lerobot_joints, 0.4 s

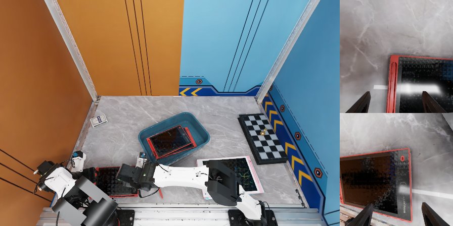R joints 78 129 106 -41 13 78, 151 213 60, 31 35 -88, 1 -93 -36, 71. L joints 59 69 37 -51 27 46, 166 426 62, 44 -15 -88, 13 -96 23, 74. Camera -126 54 875, 64 0 -77, 0 -100 0
{"right_j1.pos": 77.7, "right_j2.pos": 128.8, "right_j3.pos": 105.9, "right_j4.pos": -40.8, "right_j5.pos": 12.8, "right_j6.pos": 77.9, "right_grip.pos": 75, "left_j1.pos": 58.6, "left_j2.pos": 68.6, "left_j3.pos": 36.5, "left_j4.pos": -51.0, "left_j5.pos": 27.3, "left_j6.pos": 45.8, "left_grip.pos": 78}

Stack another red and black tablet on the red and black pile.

{"right_j1.pos": 76.6, "right_j2.pos": 129.1, "right_j3.pos": 106.3, "right_j4.pos": -41.1, "right_j5.pos": 17.7, "right_j6.pos": 76.9, "right_grip.pos": 74, "left_j1.pos": 59.4, "left_j2.pos": 69.8, "left_j3.pos": 34.6, "left_j4.pos": -59.5, "left_j5.pos": 26.4, "left_j6.pos": 46.6, "left_grip.pos": 77}
